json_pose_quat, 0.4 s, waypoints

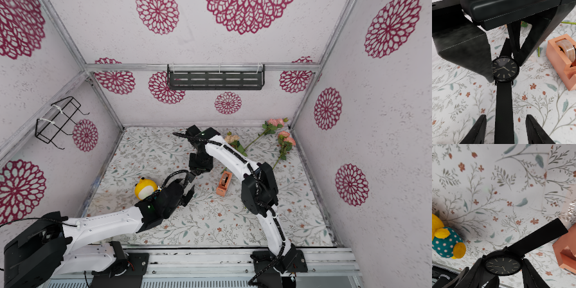R 339 21 130, 1 26 -97, 1 -97 -26, 42. L 282 61 116, 80 -32 -50, -51 -80 -32, 44. Camera -61 -60 797, 64 -1 -77, -1 -100 0
{"right": {"position": [0.339, 0.021, 0.130], "rotation": [0.130, -0.991, -0.006, -0.006], "gripper": 0.042}, "left": {"position": [0.282, 0.061, 0.116], "rotation": [0.001, 0.805, -0.319, 0.500], "gripper": 0.044}}

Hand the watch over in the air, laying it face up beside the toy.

{"right": {"position": [0.338, 0.021, 0.128], "rotation": [0.128, -0.992, -0.005, -0.005], "gripper": 0.000}, "left": {"position": [0.282, 0.061, 0.115], "gripper": 0.000}}
